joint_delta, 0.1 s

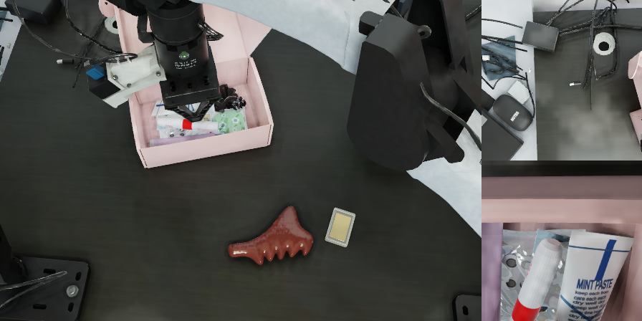R joints 60 151 145 -85 0 -48, 251 117 36, -1 -1 -100, 95 30 -1, 40. L joints 12 77 97 -84 6 11, 274 351 297, 46 -1 -89, 0 -100 1, 92. Camera -98 19 556, 46 4 -89, 9 -100 0

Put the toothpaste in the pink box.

R499431449541500499501
